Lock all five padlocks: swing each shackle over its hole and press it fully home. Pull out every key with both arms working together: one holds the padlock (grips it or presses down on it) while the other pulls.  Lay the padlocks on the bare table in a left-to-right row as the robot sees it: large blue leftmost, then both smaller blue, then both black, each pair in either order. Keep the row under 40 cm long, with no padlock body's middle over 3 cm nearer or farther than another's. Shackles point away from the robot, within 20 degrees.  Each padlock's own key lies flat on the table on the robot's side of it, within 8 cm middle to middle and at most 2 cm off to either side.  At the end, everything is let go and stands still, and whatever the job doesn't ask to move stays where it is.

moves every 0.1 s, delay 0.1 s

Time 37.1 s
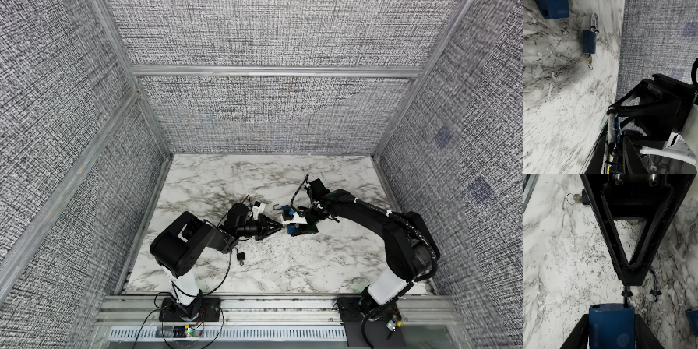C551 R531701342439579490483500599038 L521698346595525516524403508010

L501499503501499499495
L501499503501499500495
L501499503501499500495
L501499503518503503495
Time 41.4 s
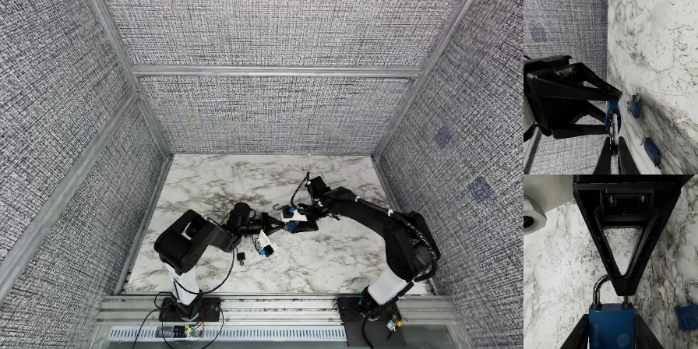C551 R531700345439579493484497599038 L524697346596523518477597496010

R513517500495503492490 L497506499497499502523
R510516499496502493490 L497506498497499502500
R508515499496502494490 L497507499497499502500
R507514499497502494490 L497507499496499502500
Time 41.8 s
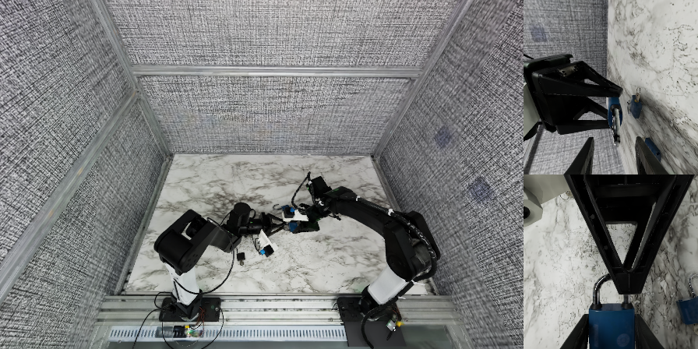C551 R533700345441580493486499599038 L524697346596523518477597496037

R506514500496506493490 L494506498496494502500
R505514500495510493490 L491505496496488502500
R502514501494517491490 L483504492496480502500
R499513501493522490490 L479497489498475501500
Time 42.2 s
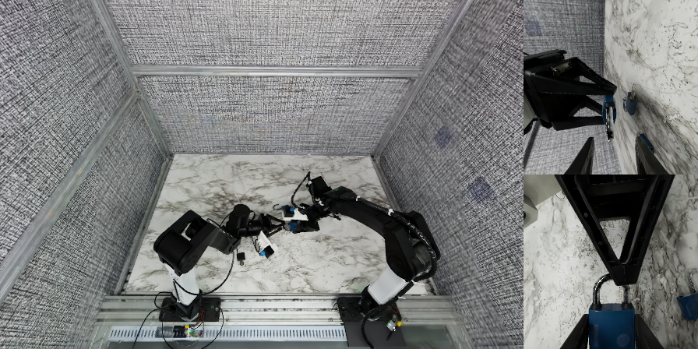C551 R533701345442581494491501600038 L523699346594526522475597492037

R496513500493526490490 L475492491500471499500
R495511501493529490490 L472490494500468499500
R494510503494531490490 L474493496500466499500
R492510506495532490490 L475494496499465499500
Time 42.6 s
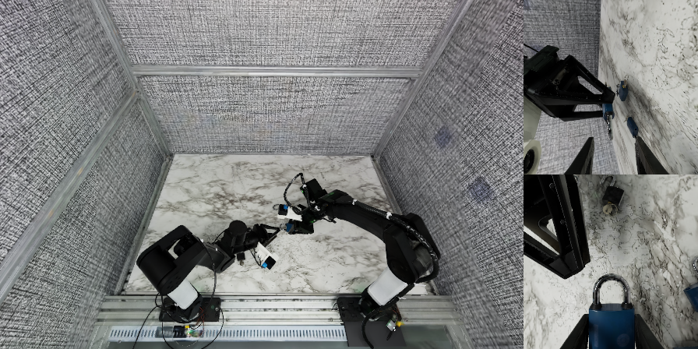C551 R530702345447585500511508599038 L517698339586528543475596487037

R491510507495533489490 L478498497499464498500
R490509509496534489490 L478501499499463499500
R488507512497534490490 L477503500499462499500
R485506515498534490490 L475502501499461499500
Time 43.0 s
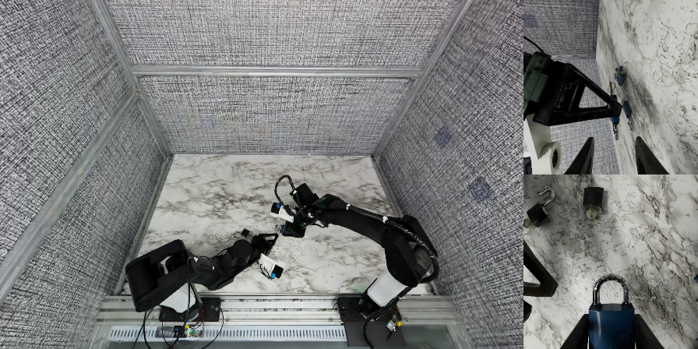C551 R525703343455589507537512592038 L516697333572528563478596482037

R485508516497534490490 L473502502499460499500
R487511514496534489490 L473503502499459500500
R490512512495534488490 L476500504500459499500
R491512511496534488490 L476502503500460500500
